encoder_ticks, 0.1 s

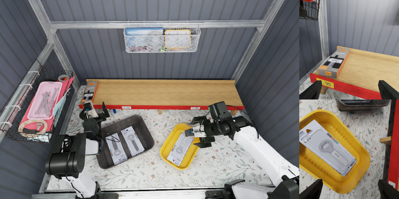R joints 16 71 57 -51 -22 -82, 258 -162 167, 26 48 -83, 92 12 36, 88. L joints 2 98 27 72 -8 -4, 435 346 172, 98 19 0, 19 -98 10, 93. Camera -107 54 902, 62 -1 -78, -2 -100 -1
2228,2860,2695,1471,1792,1113,88,2075,3168,2353,2868,1954,2001,93

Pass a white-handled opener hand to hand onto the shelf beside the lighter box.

2301,2920,2772,1351,1831,1027,87,2075,3168,2353,2868,1954,2001,93
